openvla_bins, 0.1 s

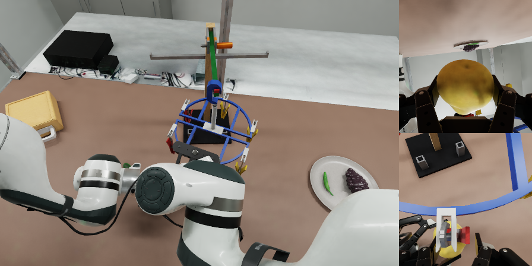R -8 151 664, 17 18 97, 93 30 -23, 52. L -24 185 733, 96 13 25, 0 -89 46, 69. Camera 839, 0 -57 -82

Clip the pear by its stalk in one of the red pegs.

128 128 128 128 127 127 149 128 128 128 128 128 128 85
